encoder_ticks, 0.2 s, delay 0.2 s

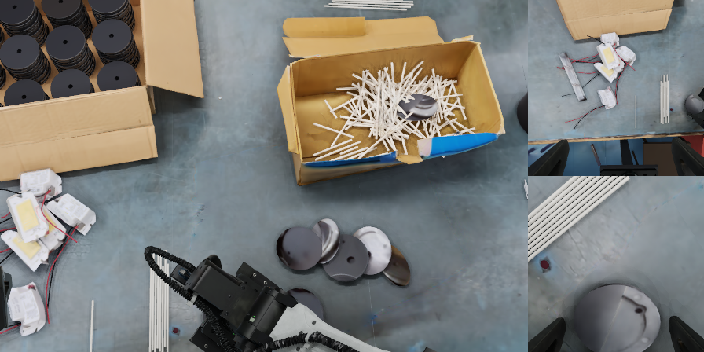R joints 55 120 82 -33 1 1, 266 66 27, 20 26 -95, 80 -59 1, 93. L joints 13 77 97 -85 6 12, 268 355 311, 44 -1 -90, 1 -100 2, 94. Camera 119 14 1071, 33 -1 -94, -4 -100 0
2671,3408,2978,1673,2057,2062,93,2200,2919,3154,1081,2121,2179,94

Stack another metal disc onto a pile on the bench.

2669,3387,3017,1611,2052,2061,93,2200,2919,3154,1081,2121,2179,94
